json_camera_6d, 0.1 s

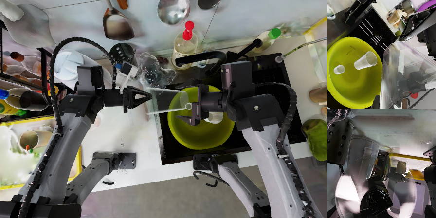R 52 -23 481, -80 -3 60, 1 100 6, 93. L -52 -43 504, 95 -6 31, 30 49 -82, 7. Camera 873, -2 -13 -99
{"right": {"position": [0.052, -0.023, 0.481], "rotation": [0.603, -0.055, 0.796, 0.013, 0.998, 0.060], "gripper": 0.093}, "left": {"position": [-0.052, -0.043, 0.504], "rotation": [0.103, -0.872, -0.479, 0.303, 0.486, -0.820], "gripper": 0.007}}

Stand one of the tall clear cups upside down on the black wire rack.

{"right": {"position": [0.047, -0.025, 0.488], "rotation": [0.616, -0.057, 0.785, 0.007, 0.998, 0.068], "gripper": 0.093}, "left": {"position": [-0.053, -0.044, 0.491], "rotation": [0.094, -0.844, -0.527, 0.270, 0.532, -0.803], "gripper": 0.000}}
